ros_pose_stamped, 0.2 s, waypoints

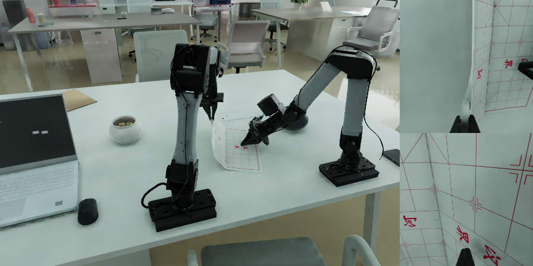R 247 -11 23, 28 67 -69, -29 -63 -72, 0. L 302 112 137, -4 -9 -100, -40 -91 10, 8. Camera -555 434 631, 81 -26 -53, -30 -95 1
right_pose: {position: {x: 0.2472, y: -0.0111, z: 0.0232}, orientation: {x: -0.899, y: 0.191, z: -0.074, w: 0.387}}
right_gripper: {position: 0.0000}
left_pose: {position: {x: 0.3021, y: 0.1116, z: 0.1370}, orientation: {x: 0.978, y: -0.204, z: -0.012, w: 0.049}}
left_gripper: {position: 0.0083}

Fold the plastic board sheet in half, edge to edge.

right_pose: {position: {x: 0.2499, y: -0.0095, z: 0.0183}, orientation: {x: -0.897, y: 0.192, z: -0.078, w: 0.391}}
left_gripper: {position: 0.0000}
